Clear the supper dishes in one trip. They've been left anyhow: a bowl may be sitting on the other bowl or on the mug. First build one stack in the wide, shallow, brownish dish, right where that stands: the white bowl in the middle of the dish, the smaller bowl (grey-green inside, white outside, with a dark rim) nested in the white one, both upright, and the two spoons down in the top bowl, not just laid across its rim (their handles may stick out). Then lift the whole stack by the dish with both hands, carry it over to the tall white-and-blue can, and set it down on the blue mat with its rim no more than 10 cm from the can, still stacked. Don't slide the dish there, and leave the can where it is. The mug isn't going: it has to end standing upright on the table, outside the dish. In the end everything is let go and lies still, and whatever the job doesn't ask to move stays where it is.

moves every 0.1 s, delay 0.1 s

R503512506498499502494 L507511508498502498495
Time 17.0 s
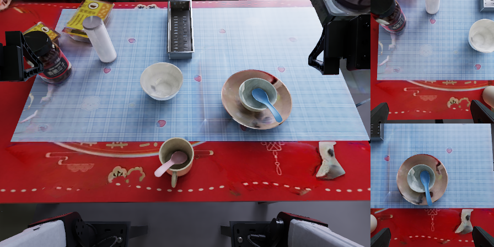C563 R564566313500586551600499502092 L426567310500588548600499503093

R506525511497497504494 L514522516497503496495
R505528512496496505500 L515524518497503495500
R504531513496494505490 L517526520497503494491
R504530515498493506490 L520525522498503493491
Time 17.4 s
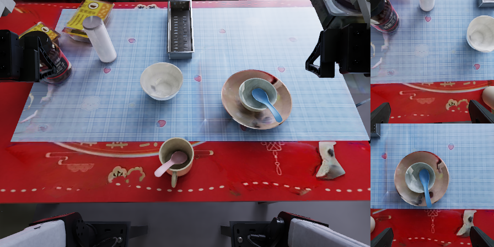C563 R566573316497588548600503502084 L429574314503589546600497499086

R505534516498492507495 L524528525498504492495
R503527512498493506500 L519522518497503493500
R502526512498493506490 L519522517497503493491
R503527515500493506490 L521522521499503493491
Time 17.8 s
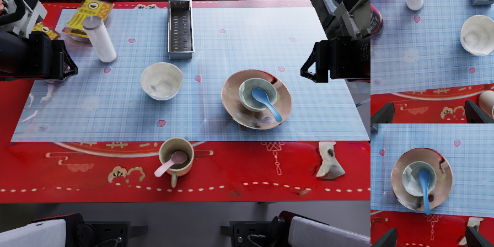C563 R568583320490589544599508506075 L434582321509590543600492495077

R505534517499492507495 L524528525498504492495
R502528511498493506500 L519523517497503493500
R502527511498493506489 L519523517497503493491
R503527514500493506489 L522522520498504493491
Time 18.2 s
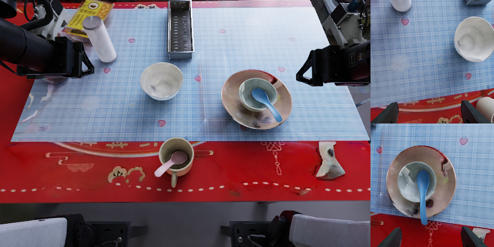C563 R570593325483590541598514511065 L439590328515590541599487492069

R505533517499493507495 L526528524498505492500
R503528511498494507500 L520524516497504493500
R501526512499493506490 L520523517497504493491
R501525515500493506490 L522521522499504493491
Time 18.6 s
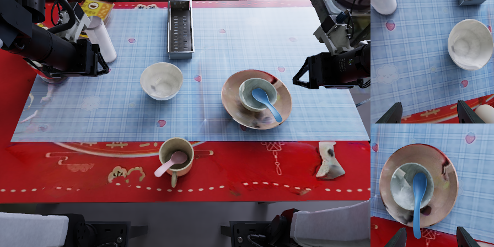C563 R572602330476590538597519514055 L444598335521590538598482488061

R501530518500492507495 L526525528499505492500
R500523512500494506500 L520518519498504493500
R495521512501494506490 L519517519498504493491
R491521513501494506490 L521515524501504493491
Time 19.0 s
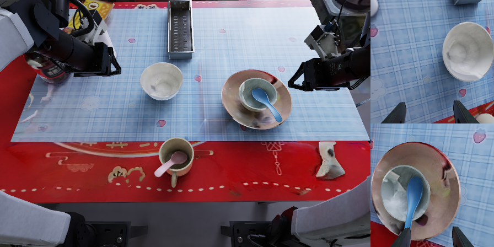C563 R573612335470589535595525519043 L450608341528590534596476484050

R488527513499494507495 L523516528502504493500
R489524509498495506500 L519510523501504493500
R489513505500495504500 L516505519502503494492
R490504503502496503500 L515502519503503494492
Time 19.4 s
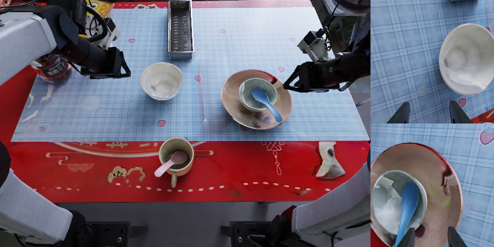C563 R572619337466588532594529520038 L454616346532589531594472481044

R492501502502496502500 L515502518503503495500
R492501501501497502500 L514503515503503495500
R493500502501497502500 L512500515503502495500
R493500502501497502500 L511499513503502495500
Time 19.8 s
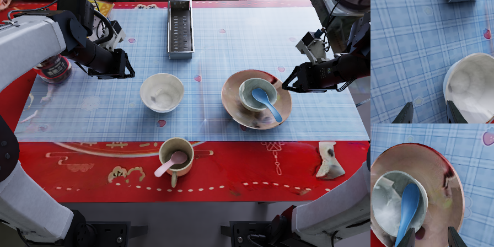C563 R572619338465588532593529521038 L457619349536588530593470479039

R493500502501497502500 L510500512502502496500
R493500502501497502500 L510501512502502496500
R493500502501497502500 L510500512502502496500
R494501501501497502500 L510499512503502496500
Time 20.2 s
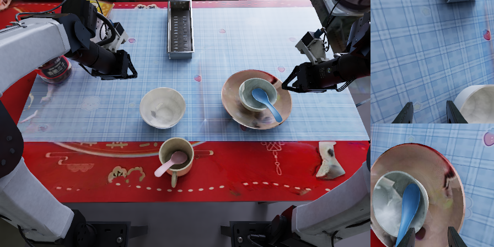C563 R571619338464588532593530522038 L458622350538588529592468479039

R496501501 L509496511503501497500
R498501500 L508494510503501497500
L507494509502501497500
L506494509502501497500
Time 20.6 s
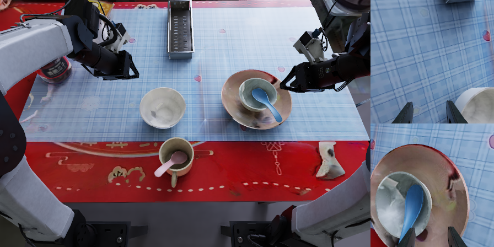C563 R570619338463587532592531524038 L459623350538588529592467478039

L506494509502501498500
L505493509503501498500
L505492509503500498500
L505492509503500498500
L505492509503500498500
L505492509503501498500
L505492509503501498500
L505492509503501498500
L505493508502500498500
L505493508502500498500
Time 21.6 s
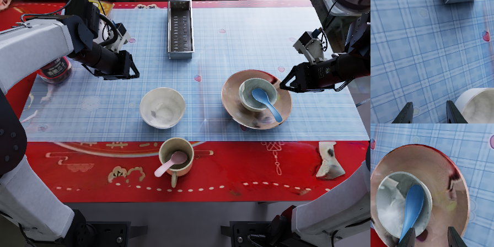C563 R570619338462587532592531524038 L459622351539587530592467477039

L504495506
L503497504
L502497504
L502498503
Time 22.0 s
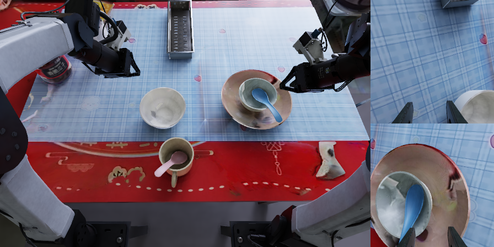C563 R570619338462587532592531524038 L460622352539587530591466477039

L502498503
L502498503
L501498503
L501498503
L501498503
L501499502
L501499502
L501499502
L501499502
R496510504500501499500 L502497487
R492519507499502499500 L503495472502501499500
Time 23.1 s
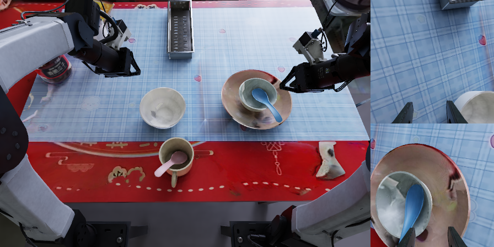C563 R570620339463587533592530525038 L460622353540586531591466477039

R491519505498503499500 L503495467
R493522505497504499500 L502492461
R495523507498504499500 L502492460
R497521506497504499500 L501496452500499500500
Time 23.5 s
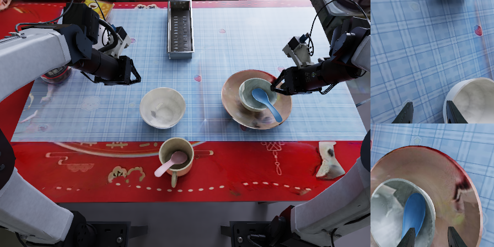C563 R566626341462586534592530526038 L461621344540586532591466476039

R498517502496504499500 L501498450
R501509502498504498500 L505512462499499501500
R503505502499503498500 L509526475498499502500
R504503501498503498491 L510537487496499502500
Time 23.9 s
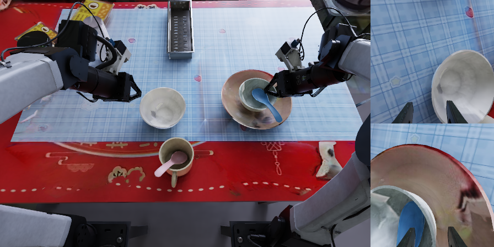C563 R564631342462587532592531525038 L464622332542585533590466474039

R504503501498503498491 L508541493495498503500
R504502501499503498467 L503536495494497503500
R505500501499503498470 L500529492494498503500
R505500501499503498491 L497519492496498503500
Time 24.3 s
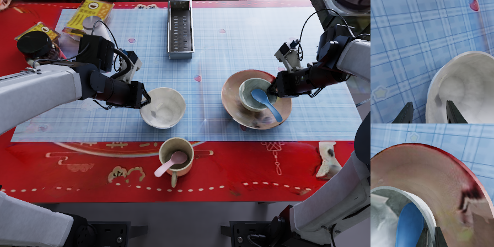C563 R564632342462587532592531525008 L468630333542585532590465475039

R504498502500502499494 L497515492497498503500
R505483504502502498494 L496514490497498503490
R506469507505502498494 L495514490496499503490
R508458510507502498494 L495513490496499502495
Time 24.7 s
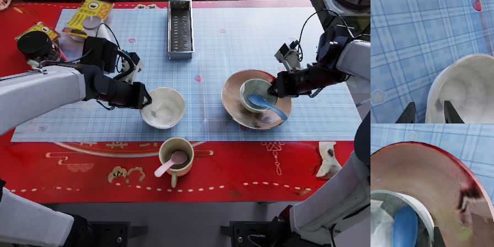C563 R564632341462587530592531524007 L469631334541585532591466475032

R511443513509502497494 L495512490497499502471
R514431515511502496494 L495511491497499502471
R515429513512502496494 L495511490497499502491
R528442511511502497494 L495510490497499502494
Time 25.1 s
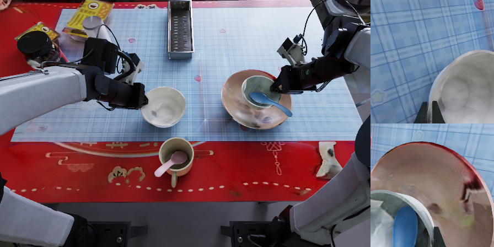C563 R563624341462588528592533523007 L469632333541585532591466476007

R542457507509502498494 L495510490497499502494
R547469506508502499494 L495510490497499502494
R547478506507500499494 L495496494499499501494
R544485504505499499494 L496483498502500500494
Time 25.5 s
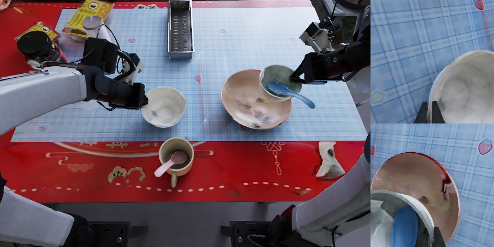C563 R576615341464588531593531522007 L469632333541585532591466476007

R546486503506499499494 L497470502504500500494
R549486503506498499494 L503458504505500499494
R549488502506498499494 L510445510508500499494
R545490502506498499494 L514439514510500498494
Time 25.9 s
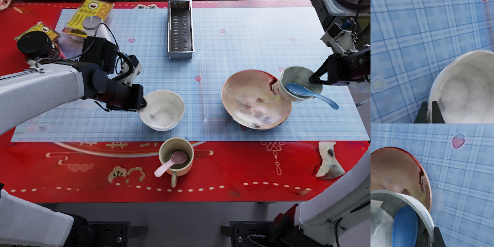C563 R590616340463588530592532521007 L468629331539588527592466478007

R544490501506498499494 L527445515509500497494
R545488502506498499494 L535456514506499497494
R542487503506498498494 L536466511504498497494
R529487504506499498494 L537474512502497497494
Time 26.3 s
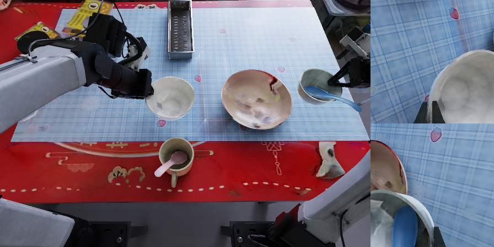C563 R603617339462588529592533522007 L479616334541586531590467473007

R516487504506499498494 L537482512501497498494
R508486504505500499494 L539484512501497499494
R506485504505500499494 L541484512502497498494
R506486504505501499494 L542483513503496498494
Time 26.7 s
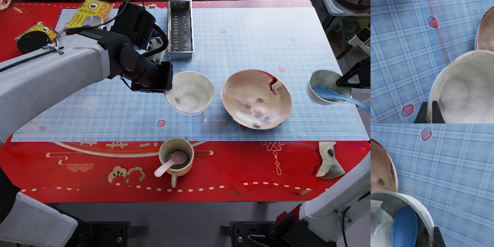C563 R606617339462588529592532524007 L492615336541586530590467473007

R506487504504501499494 L540484514503496498494
R506487504504501500494 L541484514503496498494
R506487504504501499494 L541485514503496497494
R506487504504502499494 L541485513503496497494
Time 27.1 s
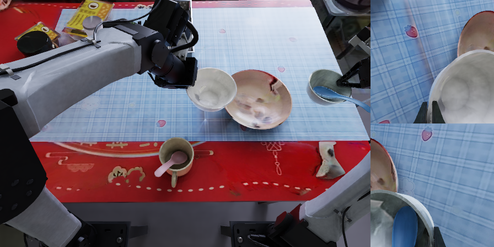C563 R606617339462588529591532525007 L506615338540586530591467474007

R506487504504502499494 L541485513503496498494
R506487503504502499494 L542484513503496498494
R506487503504502499494 L541484514503497498494
R506487503504502500494 L541488512502497498494
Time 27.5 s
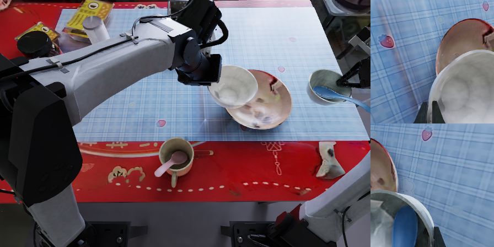C563 R606617339462588529591532525007 L520615341540587530591467474007

R505487503504502500494 L537491511501497498494
R505487504504502499494 L533493509501497499494
R505487504504502499494 L526492508501497499494
R505487503504502500494 L521491509503497498494
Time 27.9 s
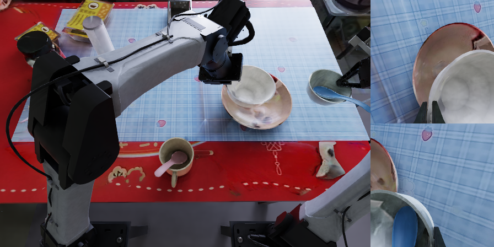C563 R606617339462588529591532525007 L531617342539588528591468475007

R506487502504502500494 L517490510503497498494
R506487503504502499494 L514490509503497498494
R505487504504502499494 L512491509503498498494
R505487504504502500494 L511491507503498498494
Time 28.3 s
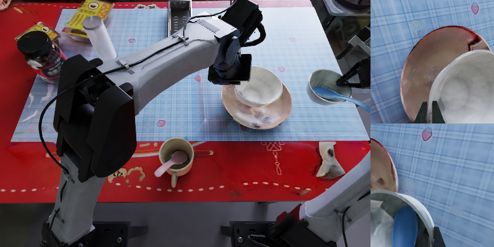C563 R606617339462588529591532525007 L535619343538588528592468476007

R505487503504502500494 L510490507503498498494
R506487504505502499494 L510490506503499498494
R506487504504502499494 L510489506503499498494
R504487502504502500494 L508488506503499498494
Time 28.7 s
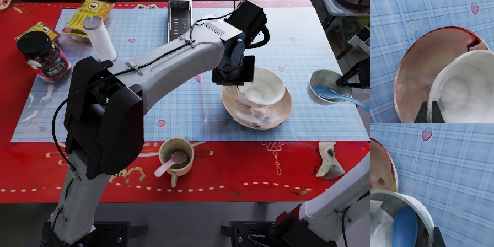C563 R606617339462588529591532525007 L538621344538588528592468476007

R505487503504502500494 L506487506503499498494
R505487503504502500494 L504486506504498497494
R504487503504502500494 L504486506504498497494
R505487503504502500494 L503486505503499498494
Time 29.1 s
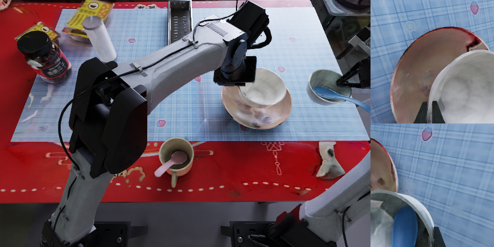C563 R606617339462588529591532525007 L539621344538588529592468476007

R505487503504502500494 L502487504503499498494
R505487504504502499494 L502487504503499498494
R505487504504502499494 L503487504503499498494
R505487503504502500494 L503486504503499498494
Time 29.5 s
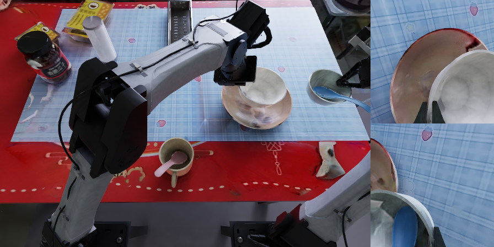C563 R606617339462588529591532525007 L539621344538588529592468477007

R505487502504502500494 L503486504503499498494
R505487503504502499494 L503486504503499498494
R505487503504502500494 L503486505503499498494
R505487503504502500494 L502486505503499498494
R505487503504502500494 L502487504503499498494
R505487504504502499494 L502488504503499498494
R505487504504502499494 L502488504502499498494
R505487503504502500494 L502489503502499498494
R505487503504502500494 L502488504502499498494
R505487503504502499494 L502488503502499498494
R505487504504502499494 L502488504503500498494
R505487503504502500494 L502488504503500498494
R505487502504502500494 L502489504503500498494
R506487503504502500494 L502489504503500498494
R505487503504502500494 L502488503503500498494
R505487504504502499494 L502489503502500498494
R505487504504502499494 L502489503502500498494
R507476504507503499494 L503495501504499497494
R509466504509504498494 L504501500505499497494
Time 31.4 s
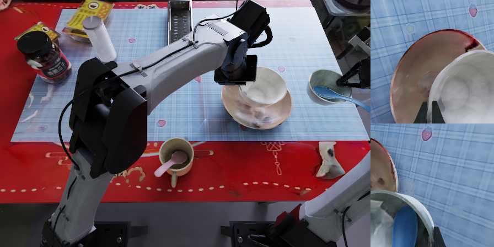C563 R606617339462588529591532525007 L539620345539587530591467476007

R508466505509503497494 L500515497503499499494
R508468505509503497494 L495521494
R508470503508503497494 L495515497501499501494
R508471503508503497494 L495511499
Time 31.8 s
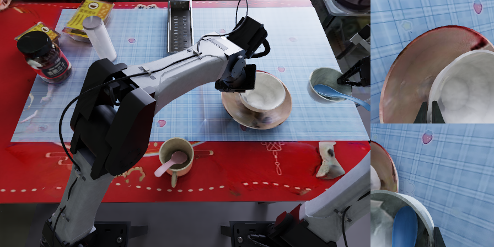C563 R606616340462587530591532525007 L540628344540586531591467476007

R508471503507503497494 L494510498499499502494
R507471502507503498494 L492514495498499503494
R508471503508503497494 L490516494497499504520
R507472502507503497494 L489519493497499505520
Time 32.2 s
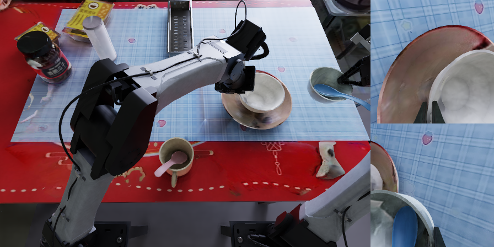C563 R606616340462587531591531526007 L541629344540586532591466476012

R507472502507503497494 L489517494497500505514
R507472502507503498494 L491514495497500504500
R507472502507503498494 L487499493498500503500
R507472502507503497494 L483485490499499503500
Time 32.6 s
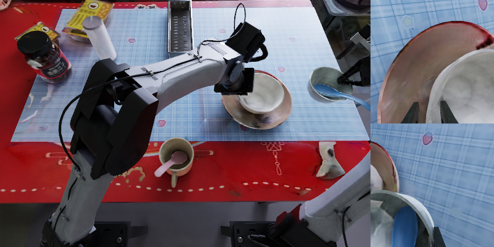C563 R606616340461587531591531526007 L540631344539587531591467476026

R508472502507503497494 L482478490
R508472502507503497494 L480462487502500501500
R508472502507503497494 L478453484503501500500
R508472502507503497494 L480460485
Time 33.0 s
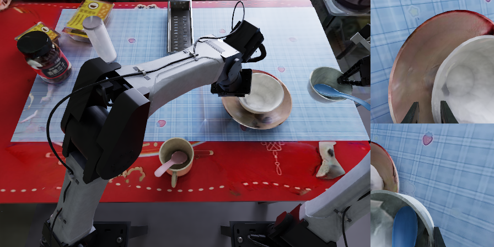C563 R606616340461587531591531526007 L536625339537588528592469477026

R498473503506503497494 L477470480501503503500
R487476503504502498494 L471481472499505506500
R477482502 L468486467499507508500
R465489503500501500494 L469482466500508507500
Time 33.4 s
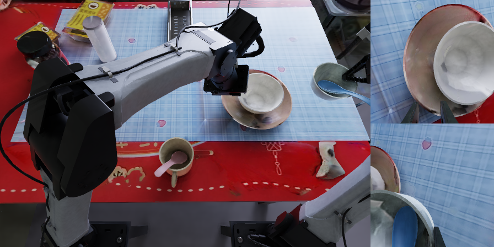C563 R606610340465587535593528525007 L529618332535590526593471475026

R454493505 L469479465500508507500
R451492504498501500494 L468481465500508507500
R453489503498502499494 L468483466500508507505
R455489502498503499494 L466485466500508508505
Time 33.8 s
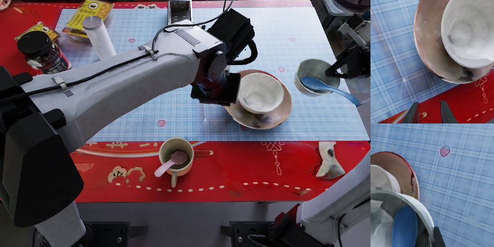C563 R593610342463586534592528527007 L522613322531592522592476470027

R457491502497504499494 L466486466499508508500
R457497501495503499494 L465485466500508508500
R457502500494503499494 L465486466500508508500
R459506500494503499494 L465487466500508508500
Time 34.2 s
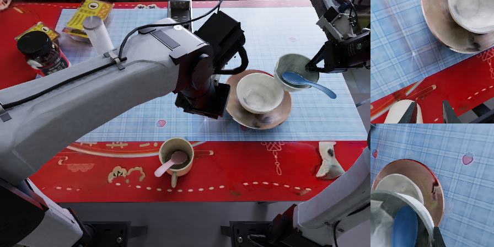C563 R577607344463587532592528527007 L511607310526595516591481464030

R467511499495504499494 L465487467500508508500
R475516499496504499494 L465488467500507509500
R481519497497504498494 L465489468500507509500
R488513496497503498494 L465490468500508508505
